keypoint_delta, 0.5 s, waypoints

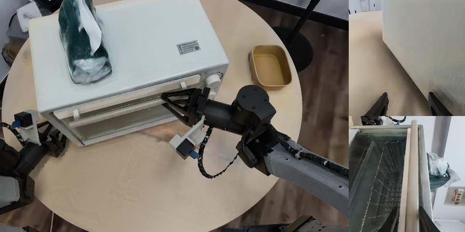R -7 493 254, -94 6 32, -5 -100 2, 29. L -329 682 268, 34 30 89, 93 -22 -29, 56. Camera 730, 2 92 40, 100 -2 0

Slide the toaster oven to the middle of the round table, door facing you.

R500497500498470501501527500 L502500501503498500494501501
